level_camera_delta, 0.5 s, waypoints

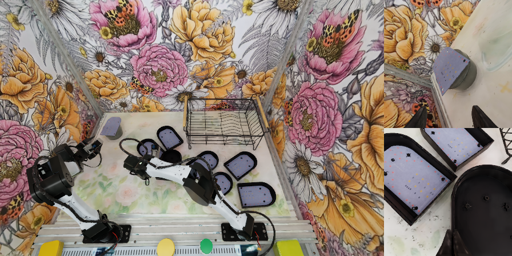R -180 819 424, 13 79 60, 99 -9 -9, 4. L -544 782 553, 25 26 93, 57 74 -36, 55. Camera 890, -1 77 64, 100 1 0

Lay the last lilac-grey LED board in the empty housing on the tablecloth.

R507492500503501497496 L507502516512506517501
